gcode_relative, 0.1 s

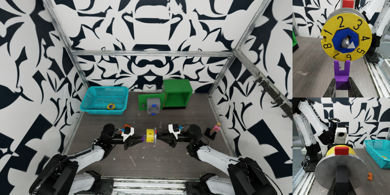R 211 -39 238, 0 100 1, 100 0 -2, 14. L 210 57 190, 5 -99 -9, -100 -5 7, 21. Camera -60 27 873, 65 0 -76, 2 -100 1

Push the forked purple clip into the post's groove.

T1 G91 G1 X0.0 Y0.0 Z0.0 A0.0 B0.0 C0.0 S0.0
T2 G91 G1 X0.0 Y0.0 Z0.0 A0.0 B0.0 C0.0 S9.6
